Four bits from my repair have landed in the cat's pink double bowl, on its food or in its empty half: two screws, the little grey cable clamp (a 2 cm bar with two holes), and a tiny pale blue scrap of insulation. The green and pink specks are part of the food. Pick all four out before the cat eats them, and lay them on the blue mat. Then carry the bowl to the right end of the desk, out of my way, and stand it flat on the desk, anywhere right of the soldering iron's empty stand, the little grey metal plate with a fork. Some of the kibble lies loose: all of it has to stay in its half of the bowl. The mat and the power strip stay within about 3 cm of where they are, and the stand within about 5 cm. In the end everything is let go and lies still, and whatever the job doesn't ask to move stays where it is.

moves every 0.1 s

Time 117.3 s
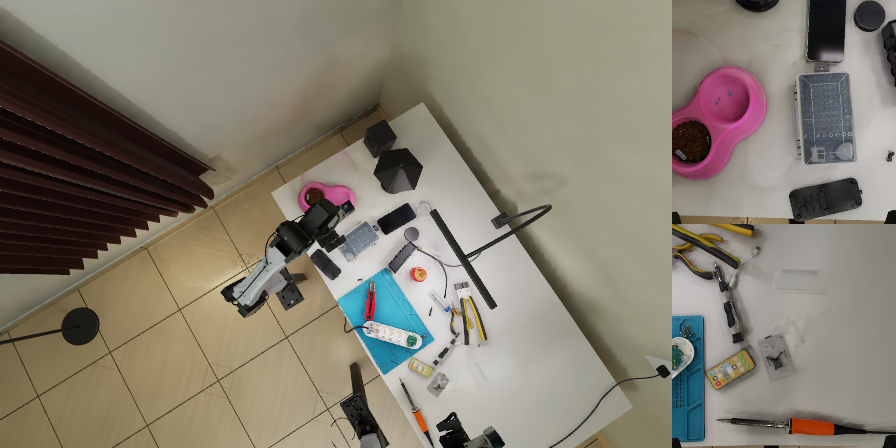C582 R588764143538589525553501415095 L496764289539588527555502417094

L500510506499503502460
L501519513499507505460
L502530519498511508460
L504535523498514508460
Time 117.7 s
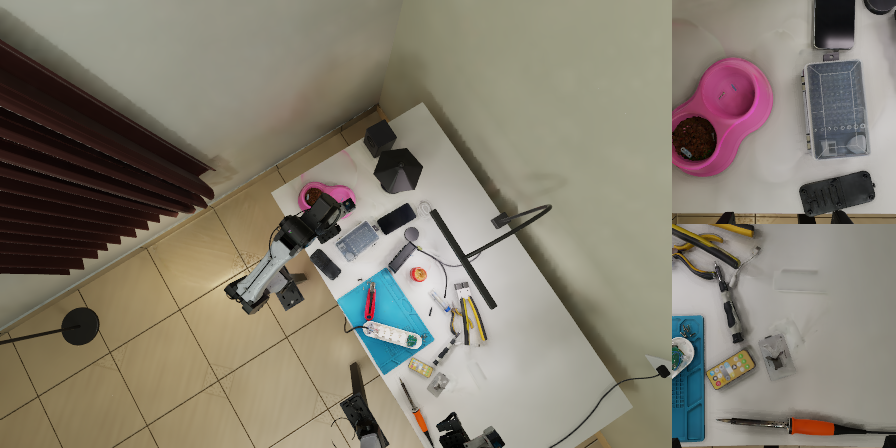C582 R588764143538589525553501415095 L495770292534591524551503414035

L506536524498516508466
L506534524499517507486
L507534525499518507500
L506535524498518507500
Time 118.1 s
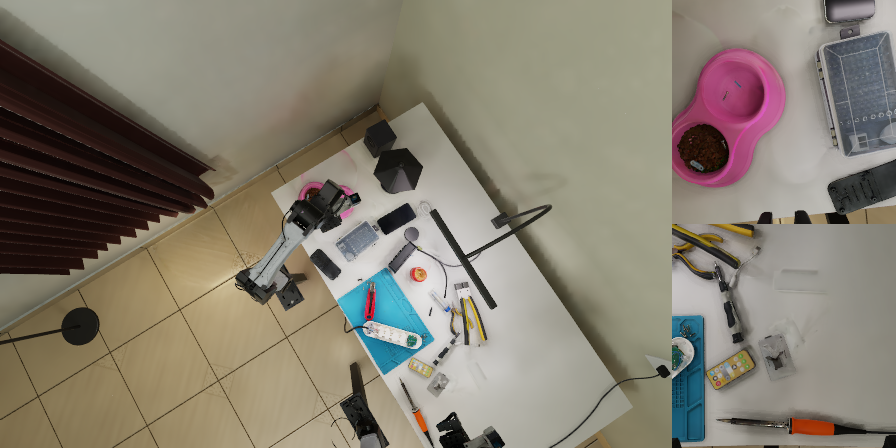C582 R588764143538589525553501415095 L496781300527595516539505408012

L505536524498517507500
L505536523498517507500
L504536523498517507500
L503536524498517508500
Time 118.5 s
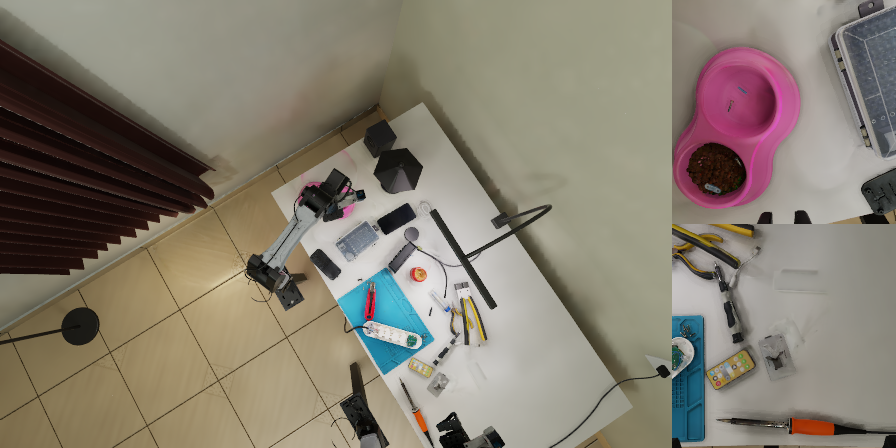C582 R588764143538589525553501415095 L497793307520597509524504403012

L501537525498517508500
L501536526499516508500
L501533526500515508500
L501531527500514507500
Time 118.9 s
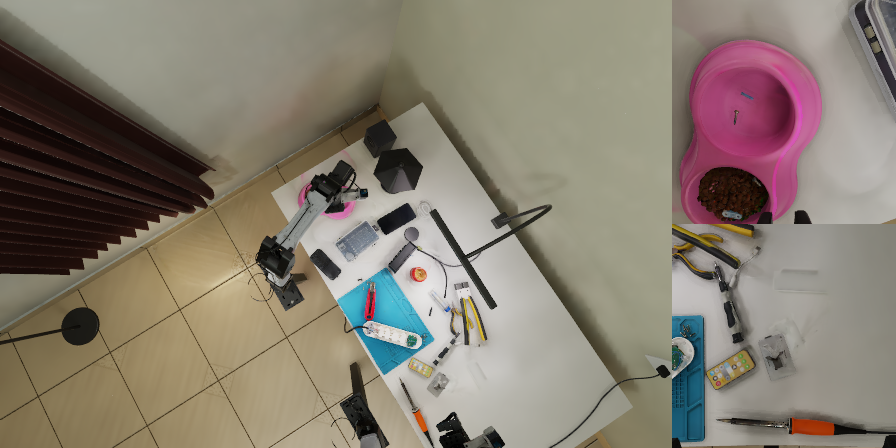C582 R588764143538589525553501415095 L497806314511599503509502400012

L502531527500514507500
L501531527500513506500
L500522519500510505500
L499520515500510505500
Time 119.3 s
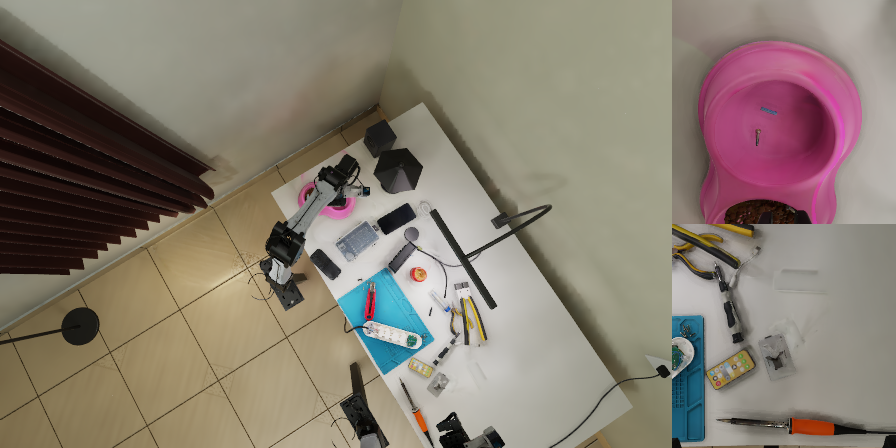C582 R588764143538589525553501415095 L498816320505600501498501400012

L499517513500510505500
L499518513499510505500
L499518510499508505500
L499515507499505503500
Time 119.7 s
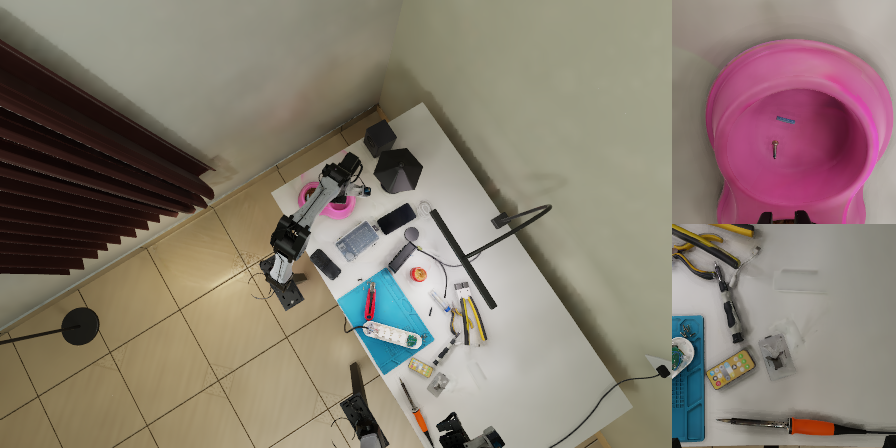C582 R588764143538589525553501415095 L498821324501600501490501401012

L499512504499503502500
L499511503
L499513502
L498515500
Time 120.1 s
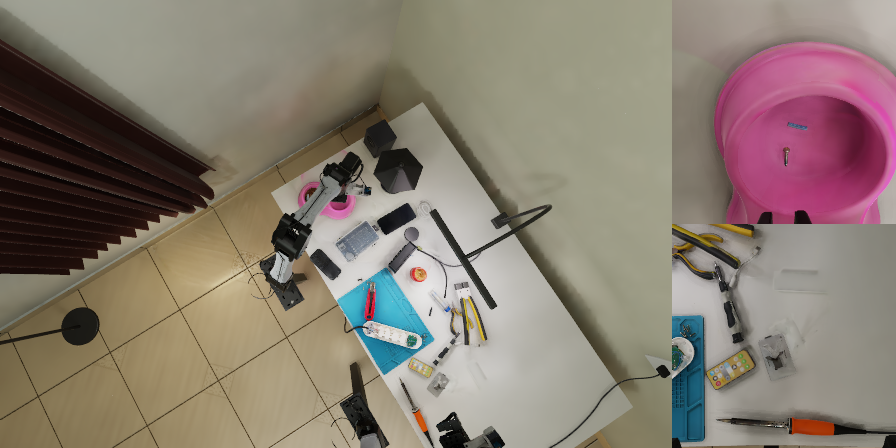C582 R588764143538589525553501415095 L499823326501600503488503401012

L497516499497501501500
L496516498497501501500
L496514497496501502500
L496512497496501502500
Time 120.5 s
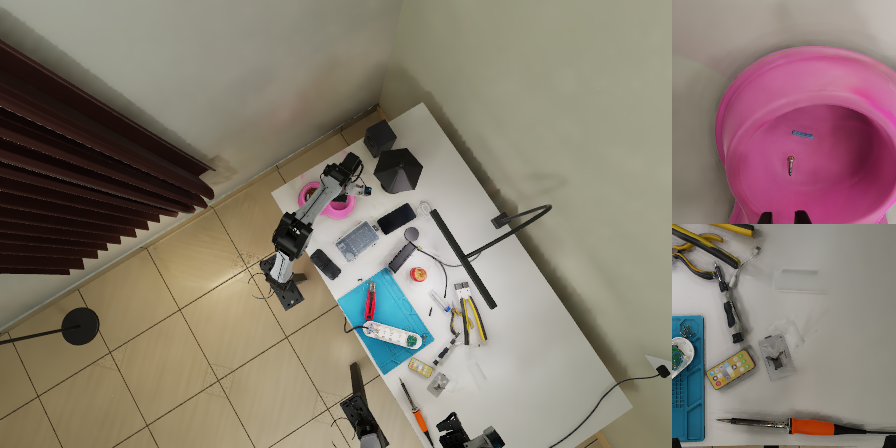C582 R588764143538589525553501415095 L499825326501600503488503401012

L495510496496501502500
L496507497497500501500
L495506497497500501500
L495507496497500501500
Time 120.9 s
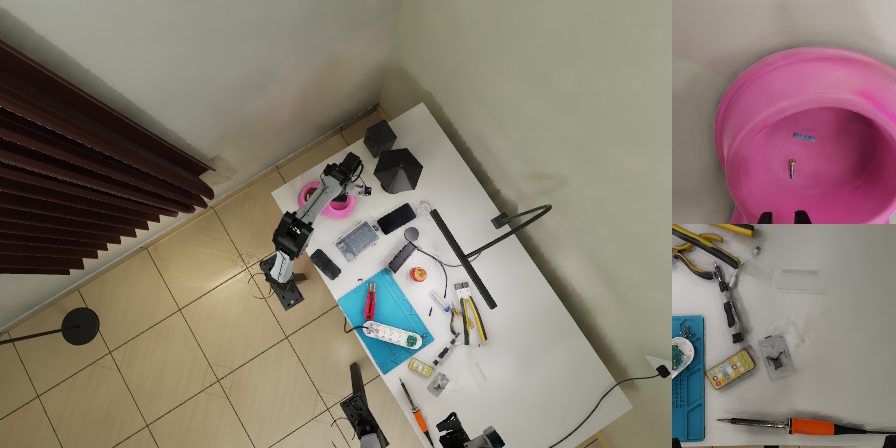C582 R588764143538589525553501415095 L499825326501600503488503401012

L495507496497500501500
L497506496497500501500
L499503497
L500501498
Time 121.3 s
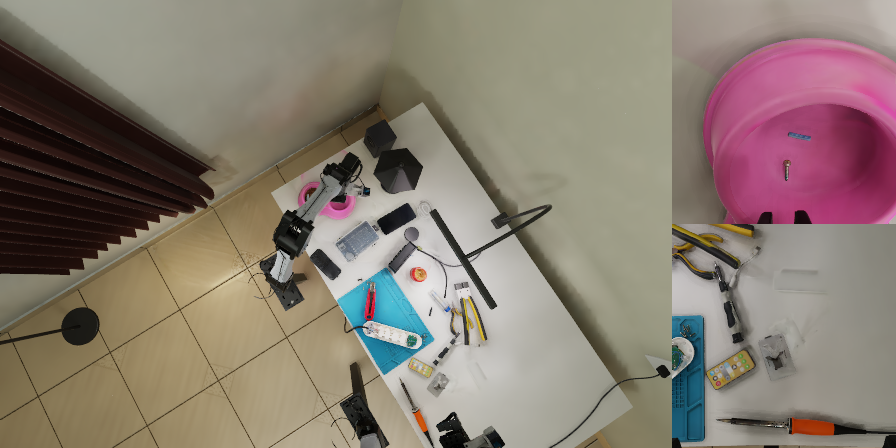C582 R588764143538589525553501415095 L498827326500600501488501401012

L500499498
L500499498
L501499498
hold
hold
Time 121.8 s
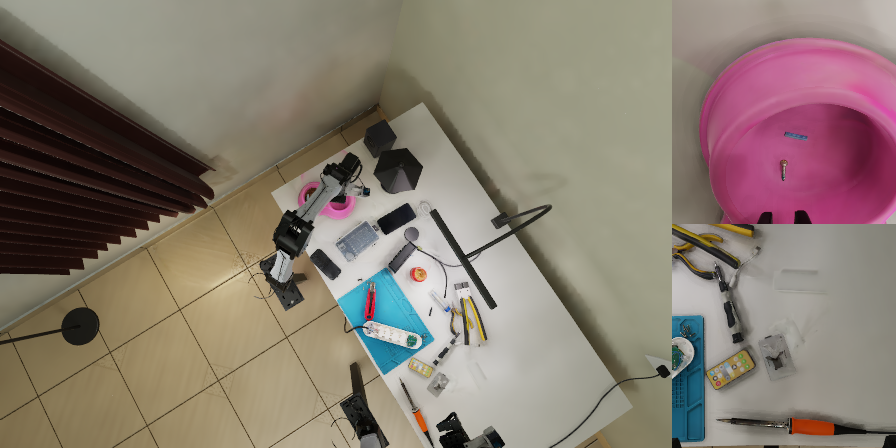C582 R588764143538589525553501415095 L498827325499600500487500401012

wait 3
L499507500501503500500
L498514499501506500500
L498514499501506500500
L500514502501505499500
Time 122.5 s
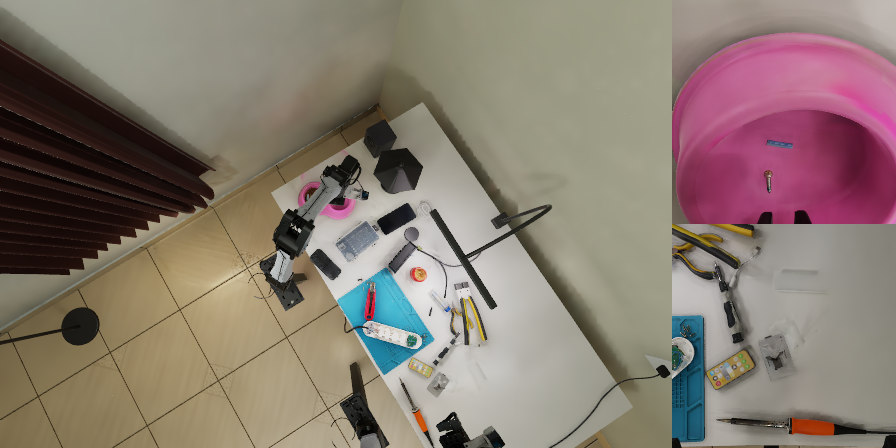C582 R588764143538589525553501415095 L497831323499600498484498401012

L502513506502503499500
L501515505
L500514503
L500513503
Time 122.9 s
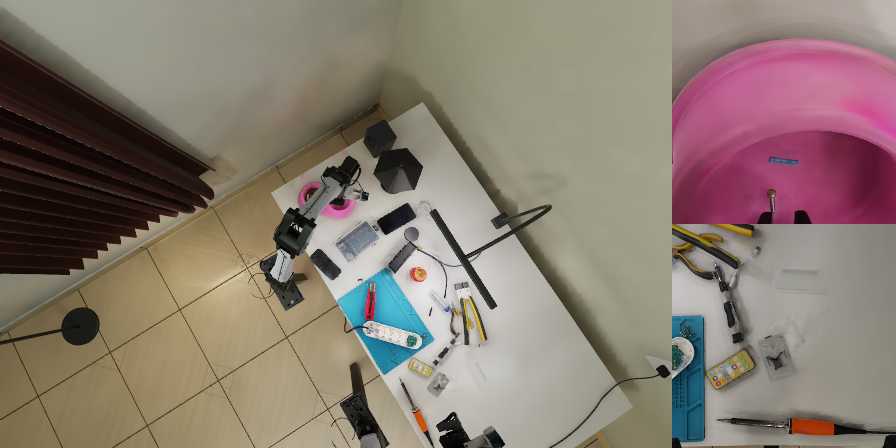C582 R588764143538589525553501415095 L497834324499600498482498402012

L501511504
L500512504
L500513503
L500514502
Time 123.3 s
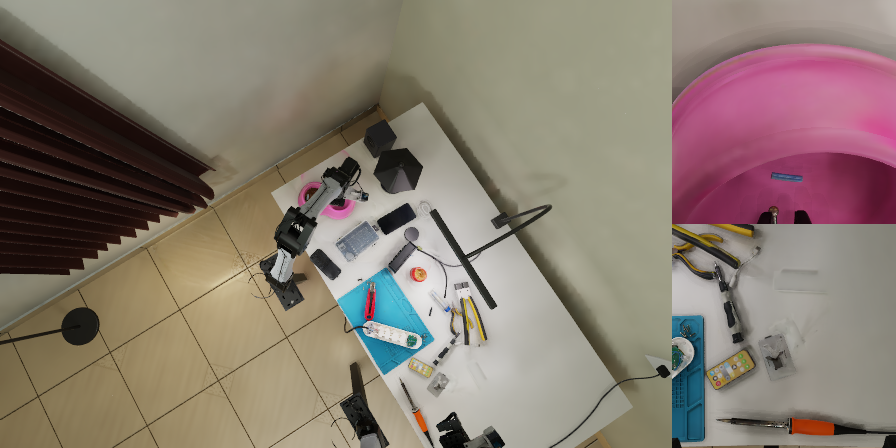C582 R588764143538589525553501415095 L497836324499600499482499402012

L500510503
L500507503
L500505503
L500505503
L500505503
L499505502
L499505501
L499505501
L499505501
L499505501
L499505501
L499505501
L499505501
L499505501
L499504501501500500495
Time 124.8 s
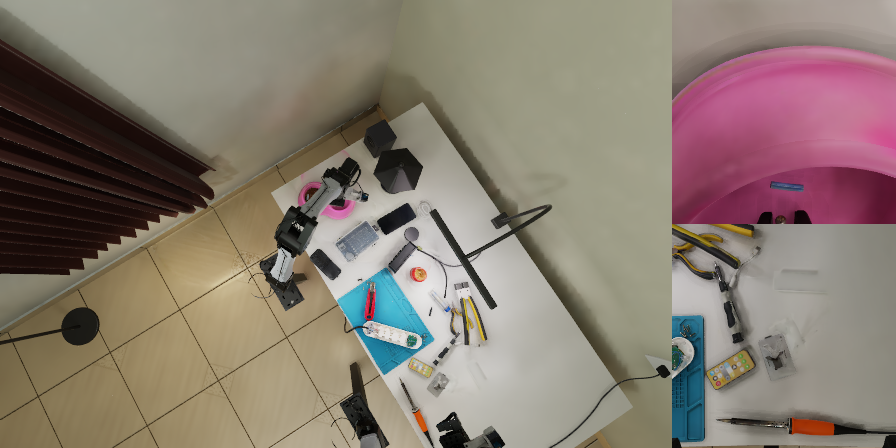C582 R588764143538589525553501415095 L497837324499600499482499402010

L499504501501500500495
L499504500500500500495
L498504498
L498504497
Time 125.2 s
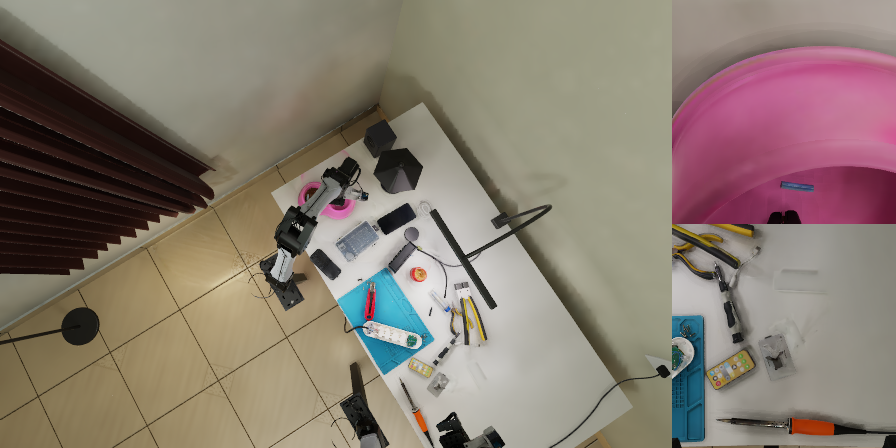C582 R588764143538589525553501415095 L497837325500600500482500402003

L499504497
L498504497
L498504497499500501508
L498504497
L498504497
L498504497
L498504497
L498504497
L498504497
L498504497
L499500497
L499496497
L499488497
L500481497
L500474497
L502467498
L502466499
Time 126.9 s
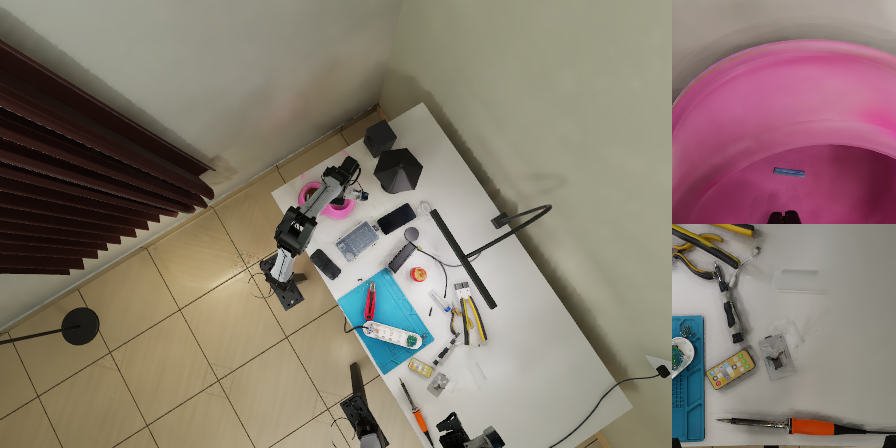C582 R588764143538589525553501415095 L497835325499600498482498402004

L502466499
L502471498
L502473499
L503475500503500498500
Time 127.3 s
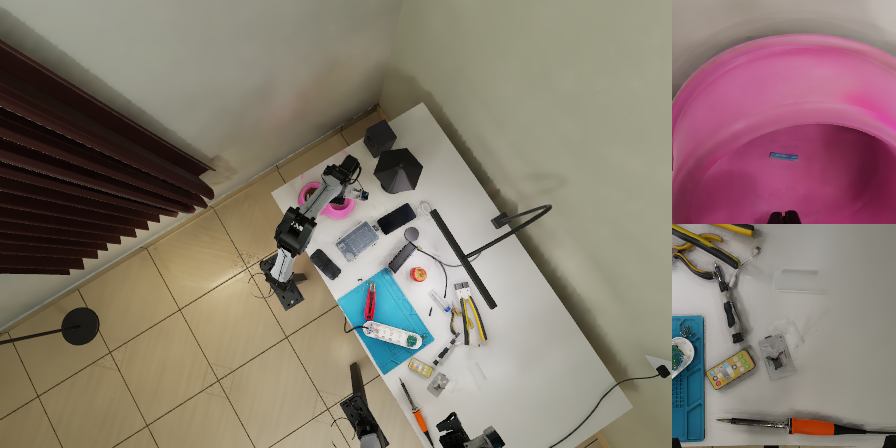C582 R588764143538589525553501415095 L497833324498600497482496402004

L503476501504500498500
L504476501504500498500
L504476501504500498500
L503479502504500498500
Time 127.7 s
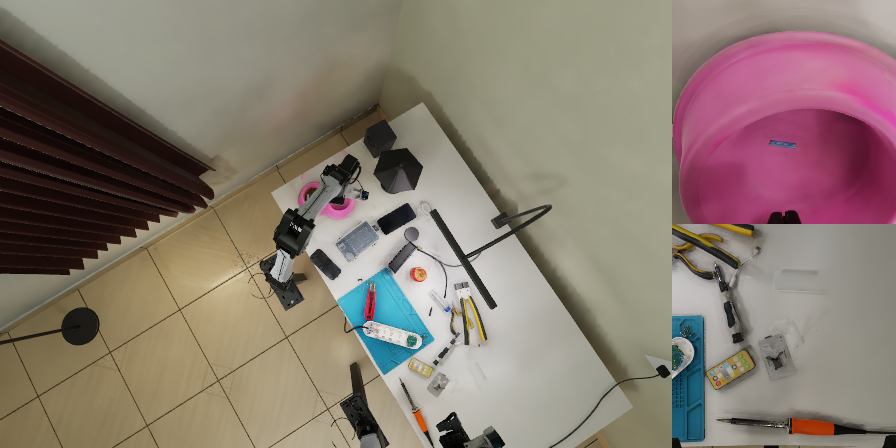C582 R588764143538589525553501415095 L497829324499600498482498402004

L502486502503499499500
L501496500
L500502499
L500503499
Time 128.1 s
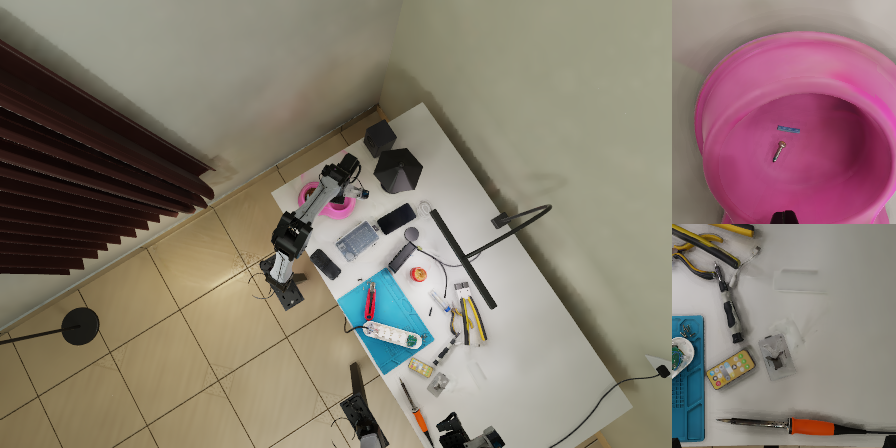C582 R588764143538589525553501415095 L497826325500600500482500402001

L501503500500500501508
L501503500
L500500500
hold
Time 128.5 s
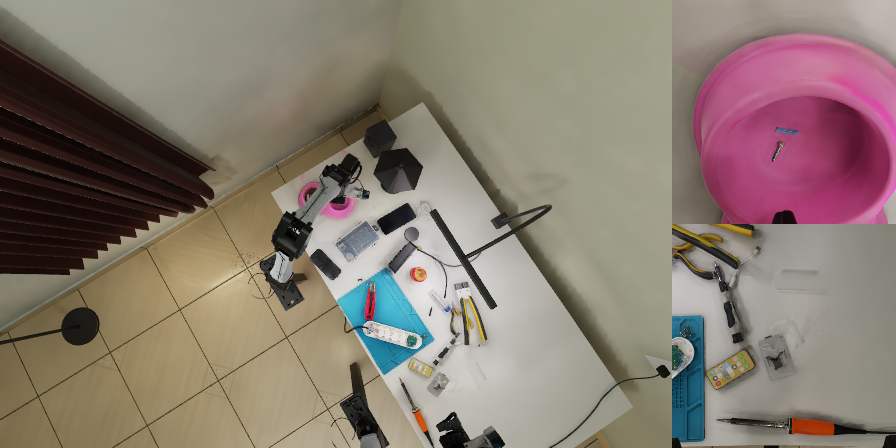C582 R588764143538589525553501415095 L497826324500600500482500402000

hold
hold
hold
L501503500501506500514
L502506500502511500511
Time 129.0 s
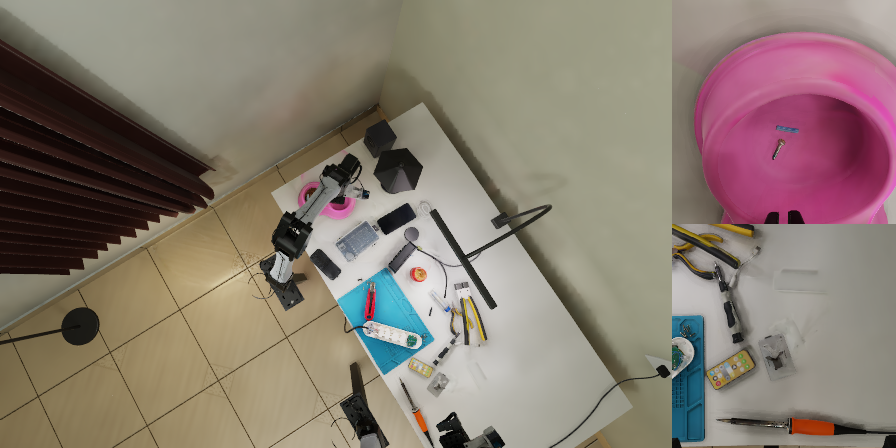C582 R588764143538589525553501415095 L497826324499600501481501402009

L503508500502517500500
L503511499503522501500
L503513498503525501500
L502513498503526501500
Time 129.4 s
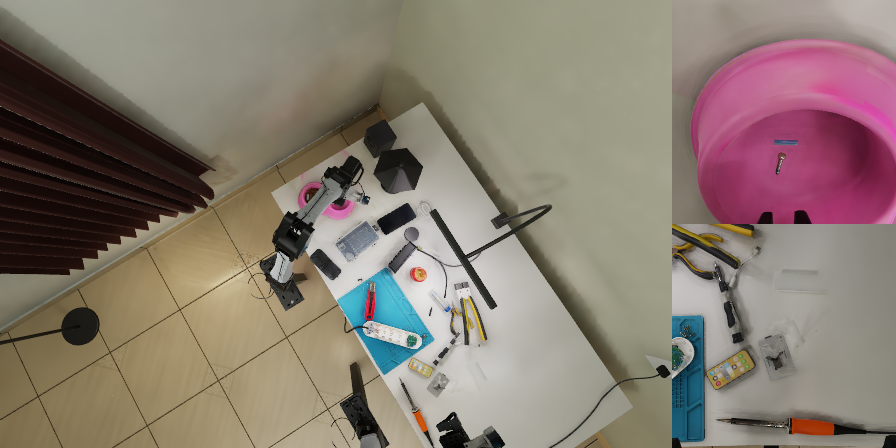C582 R588764143538589525553501415095 L498829324499600503464502407012

L503512500504525501500
L502511501504523500500
L502514501503517500500
L501515501502511500500
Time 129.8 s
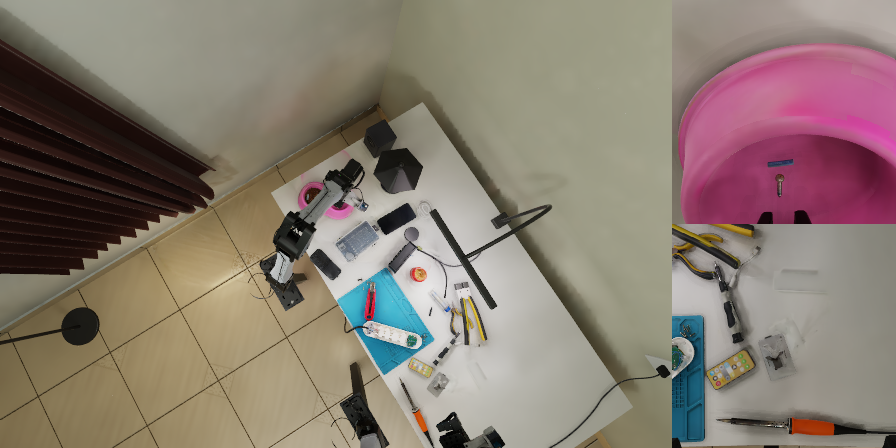C582 R588764143538589525553501415095 L499832324499600505448504415012

L501515501502507500500
L500514499501505500500
L499515498500504500500
L499515498499503500500
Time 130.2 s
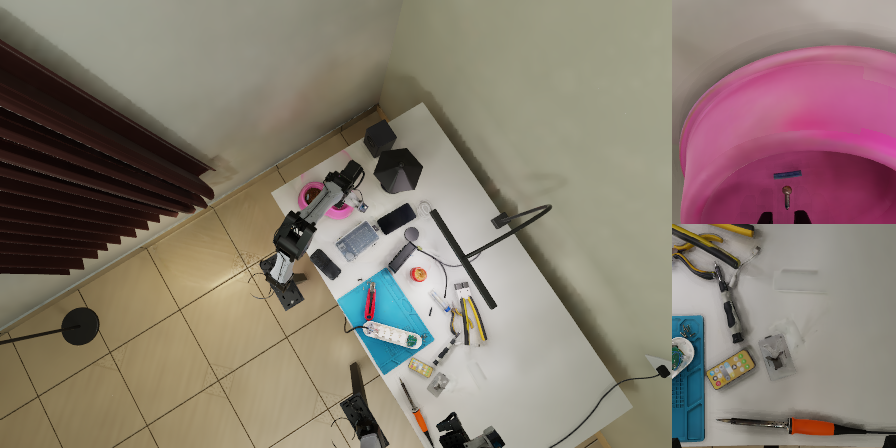C582 R588764143538589525553501415095 L499834325500600507445506417012

L499516498
L498519497
L497520495498502501500
L497518495498503501500
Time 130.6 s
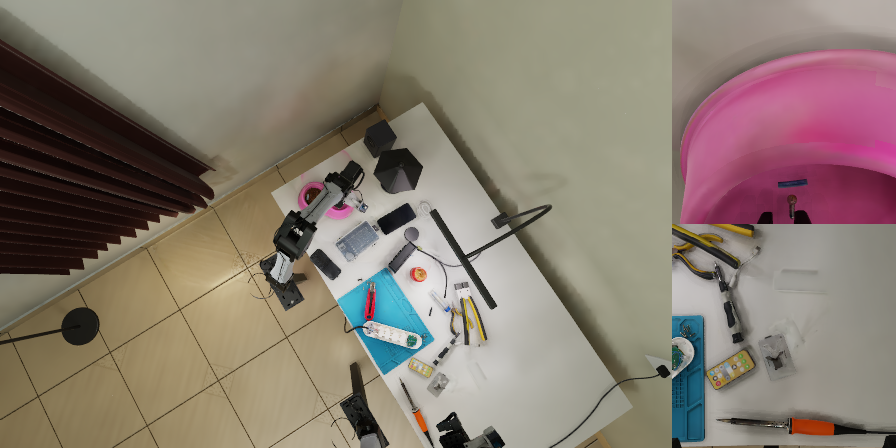C582 R588764143538589525553501415095 L500835325501600508445507417012

L497516496498502501500
L498514496498502501500
L497513495498502502500
L497513495497502502500
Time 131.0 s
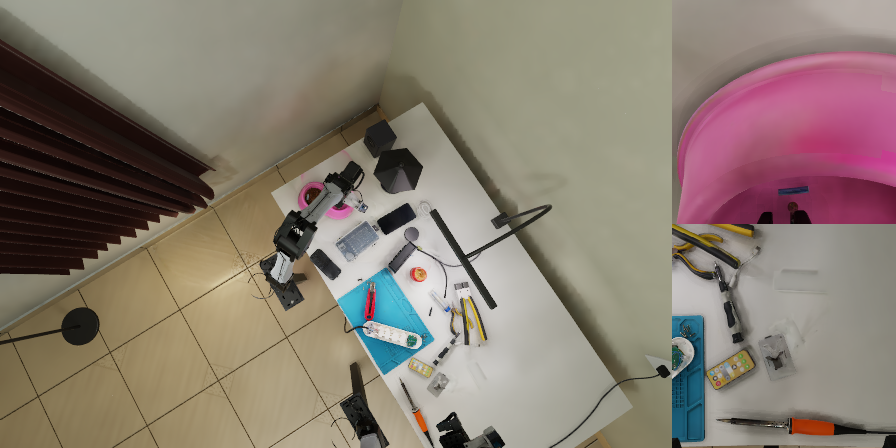C582 R588764143538589525553501415095 L500837325501600508445507417012

L497511495497502502500
L498507497
L499505497
L499505497
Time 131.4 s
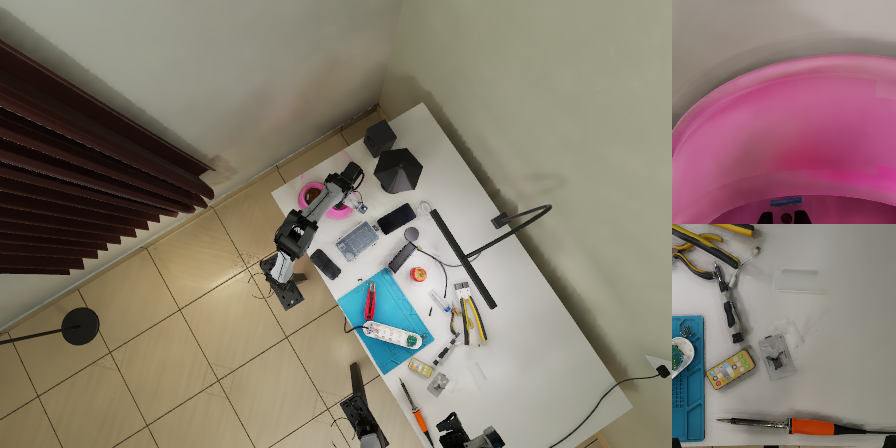C582 R588764143538589525553501415095 L499838325500600507444506418012

L499505497
L499505498
L499505498
L499505498
L499505498
L499505498
L499505498
L499505498
L499505498
L499506498
L499506498
L499506498
L499506497
L499506497
L498506497
L498506497
L498506497
L498506497
L498506497
L498506497
L498506497
L498506497
L498506497
L498505497499500501495
L498504497499500501495
L499504498499500500495
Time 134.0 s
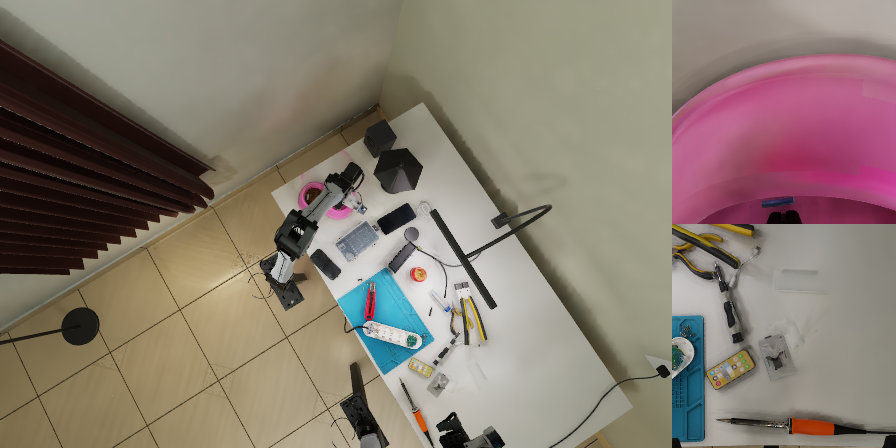C582 R588764143538589525553501415095 L499838324499600506443505418004

L500504499
L500504499
L500504499
L500504499
L500503499500500500508
L500504499
L500504499
L500503499
L500504499
L500504499
L500503499
L500504499
L500500499499500500500
L500495499498500500500
L500488498497500499500
L501481499496500499500
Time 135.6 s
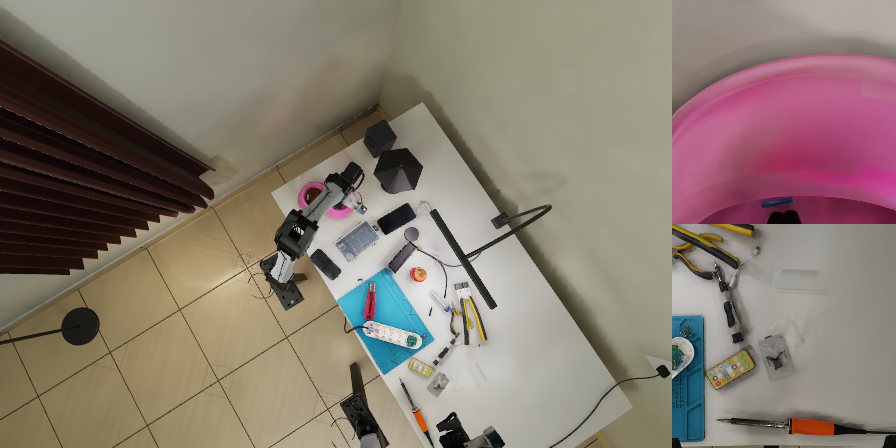C582 R588764143538589525553501415095 L499838324498600505443503418003

L501474498495499499500
L502467499496499498500
L503465501497499497500
L502467500498499497500
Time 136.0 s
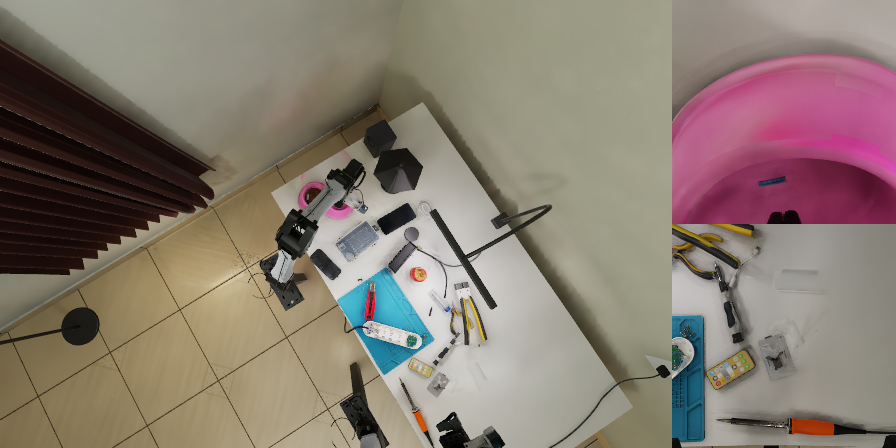C582 R588764143538589525553501415095 L499833323498600500442499418003

L501473500498499497500
L500479501
L501482502500499497500
L501483504502499497500
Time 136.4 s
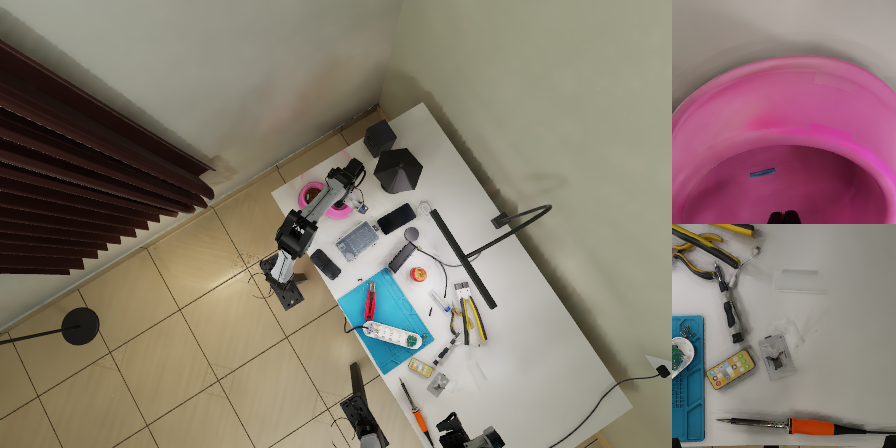C582 R588764143538589525553501415095 L499831322497600498442496419003

L502483505502498497500
L502483506502498497500
L502484506502498497500
L501487504502499497500
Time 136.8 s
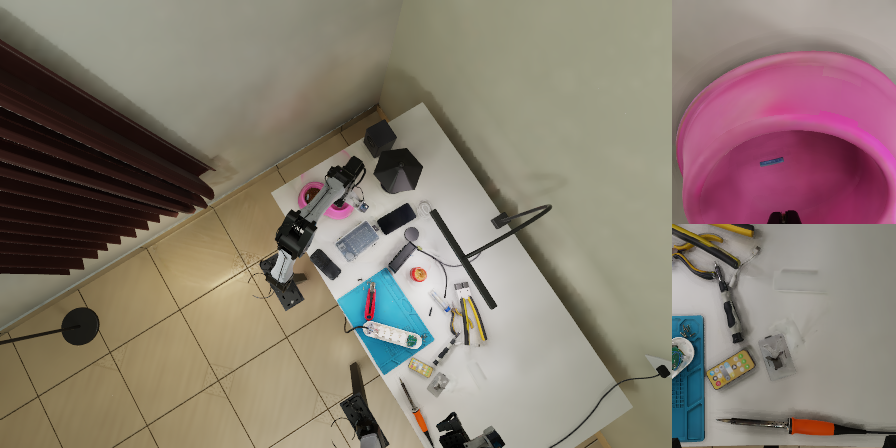C582 R588764143538589525553501415095 L500829323498600498442498418004

L500491501
L501492500
L501493501
L501495501
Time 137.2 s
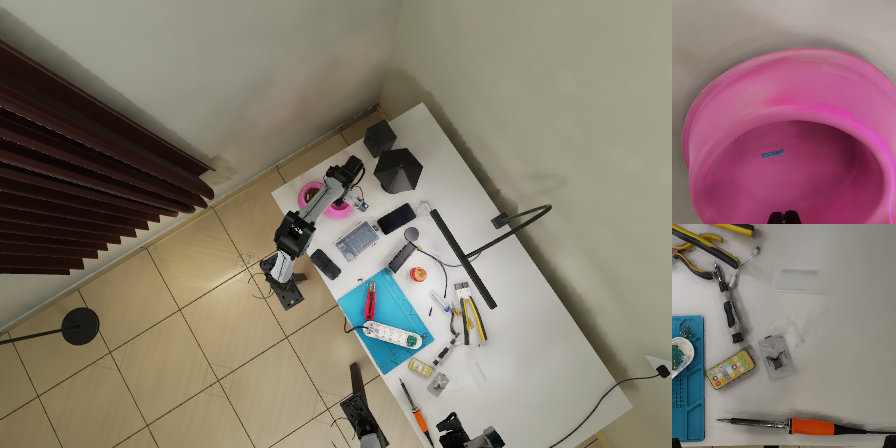C582 R588764143538589525553501415095 L500828323500600499443499418004

hold
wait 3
L500494500
L500487499
L501476496
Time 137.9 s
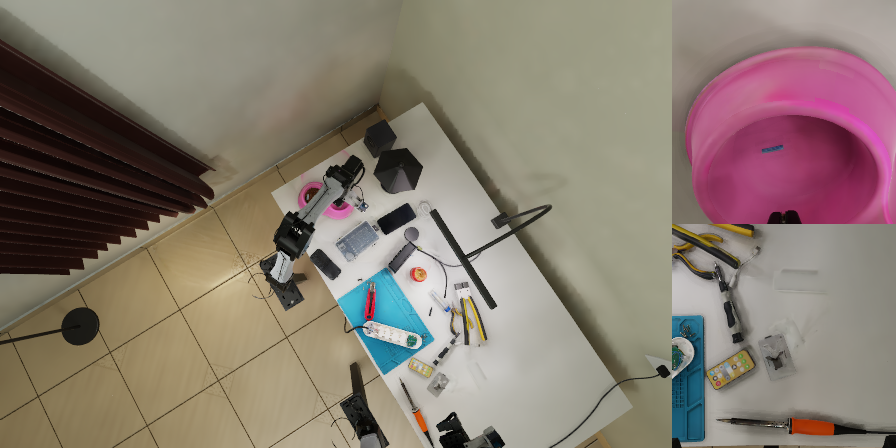C582 R588764143538589525553501415095 L499826323500600499443499418004

L502466494
L503463484501499500500
L503464475
L504473462499496502500
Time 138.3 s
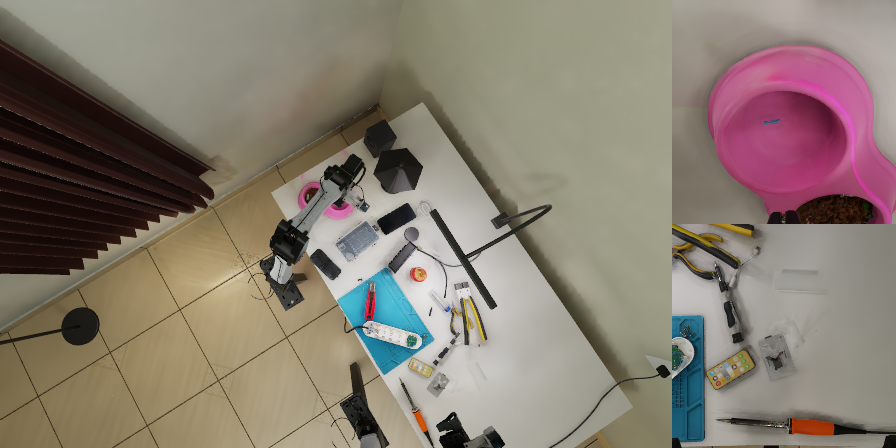C582 R588764143538589525553501415095 L500814320502600502443503418004

L506482456498494502500
L505493453497493503500
L504502452497492504500
L505506453497491503500
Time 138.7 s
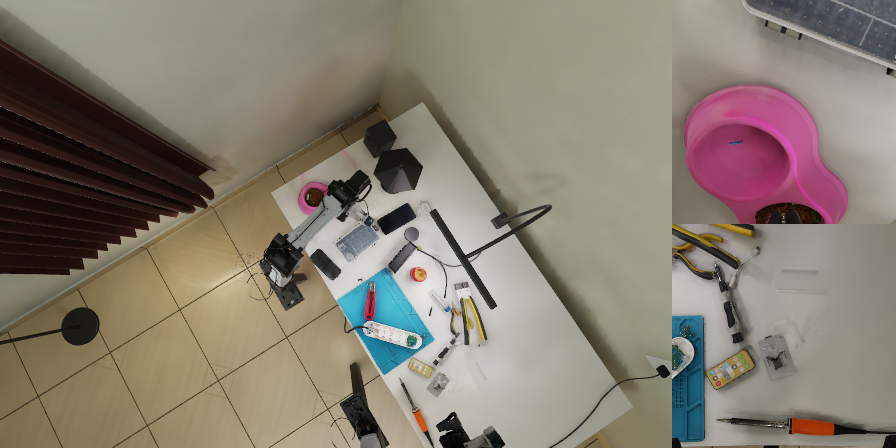C582 R588764143538589525553501415095 L503809305502600501445502416004

L505508454498491503500
L506506457500491502500
L508506459501491501500
L509506459501491500500
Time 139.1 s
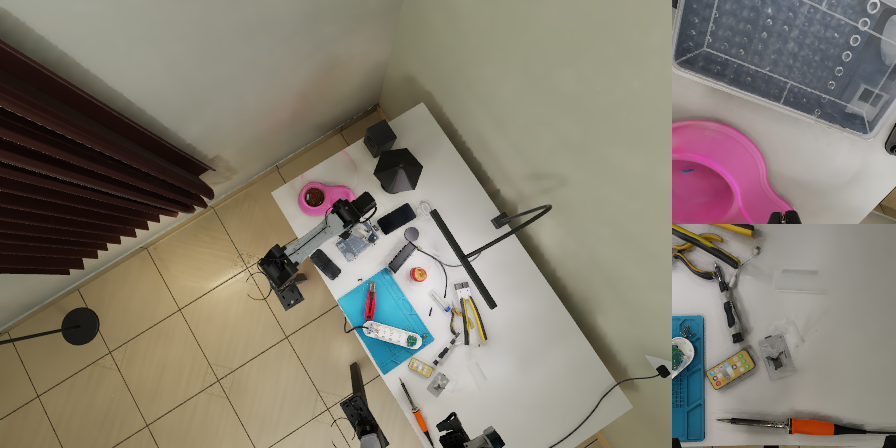C582 R588764143538589525553501415095 L505809290500600500449500414004

L509507460501490501500
L508507460501490501500
L508507460501490501500
L508507459501490501500
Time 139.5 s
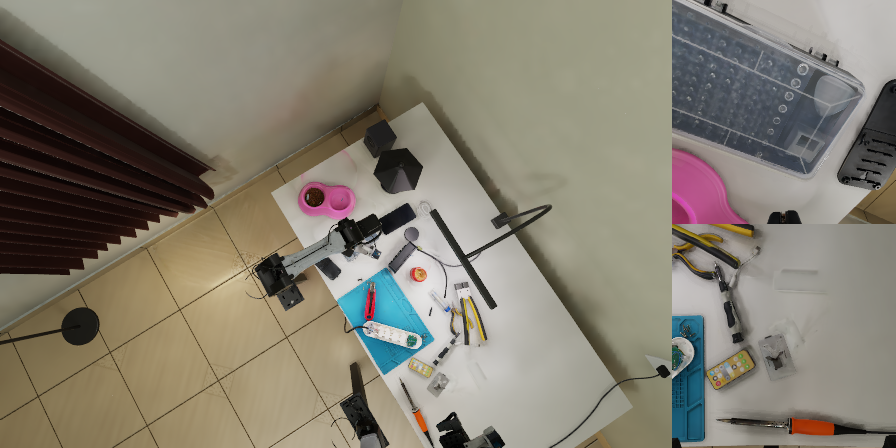C582 R588764143538589525553501415095 L507809276500600500453500412004

L508507459501490501500
L508507460501489501500
L507508460501489501500
L507507460501489500500
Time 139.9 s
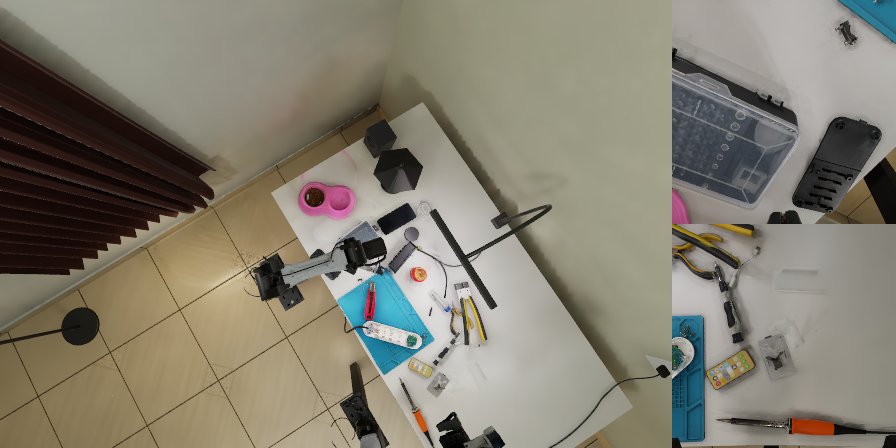C582 R588764143538589525553501415095 L510809262500600500458500409004

L508507460501489500500
L508507459501489500500
L508508459501489501500
L508509459501489501500
